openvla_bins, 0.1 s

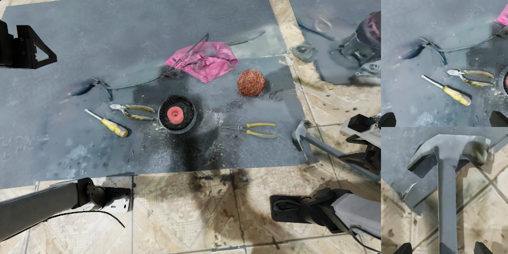R 444 62 486, -28 12 95, 58 -77 27, 61. L -326 -141 346, 7 -15 99, 100 2 -7, 92. Camera 569, -4 -34 -94

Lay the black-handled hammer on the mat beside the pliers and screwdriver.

125 130 138 128 128 126 166 128 128 128 128 128 128 255
